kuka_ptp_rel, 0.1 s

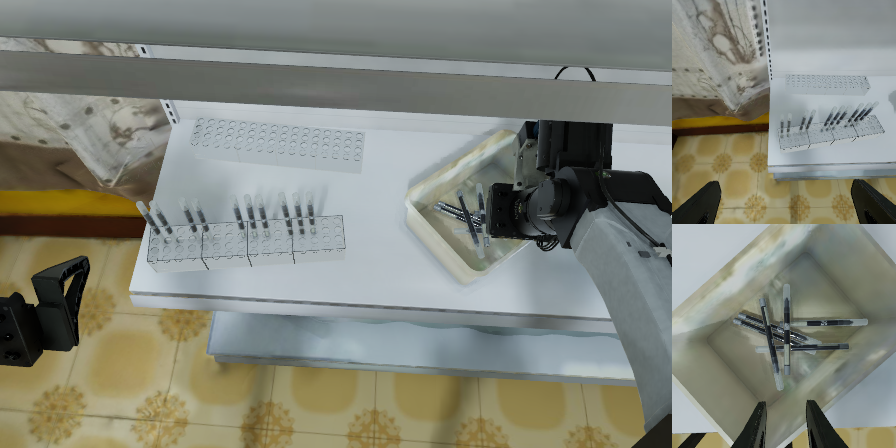R joints -1 107 87 -45 -1 0, 448 -239 126, 42 1 -91, -2 -100 -2, 30. L joints 19 50 65 -49 16 11, 267 271 310, 84 -1 -54, -2 -100 0, 92. Camera 120 -18 711, 46 3 -89, 6 -100 0

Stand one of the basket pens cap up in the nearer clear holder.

R: PTP_REL {A1 0.07, A2 0.48, A3 0.41, A4 -0.16, A5 -0.06, A6 -0.05}
R: GRIP(30.3)
